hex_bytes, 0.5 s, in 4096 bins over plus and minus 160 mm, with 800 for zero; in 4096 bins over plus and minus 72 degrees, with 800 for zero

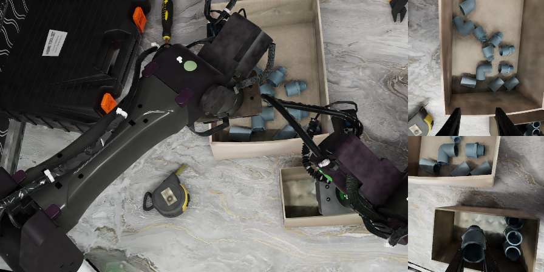R 97 748 201, -22 89 39, 97 19 12, 22. L -51 694 331, 13 93 34, 99 -15 3, 45. Camera 868, -14 92 36, 99 15 0

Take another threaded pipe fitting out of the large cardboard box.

800800800800800800E10915B35C418CD7AF6BD86D
